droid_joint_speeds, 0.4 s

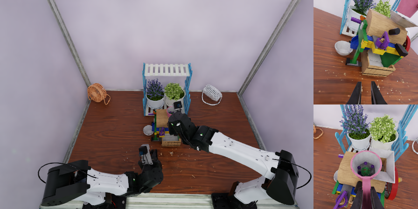R joints 53 84 70 -25 34 25, 319 -30 239, 83 18 -53, 22 -98 1, 12. L joints -77 75 19 24 -61 -52, 202 72 119, 94 -22 -27, -10 -92 37, 16. Camera -115 58 882, 64 0 -77, 0 -100 0

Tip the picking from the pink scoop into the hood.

[0.04, 0.06, 0.02, 0.04, 0.03, 0.02, 1.00, 0.00, 0.00, 0.00, 0.00, 0.00, 0.00, 0.84]
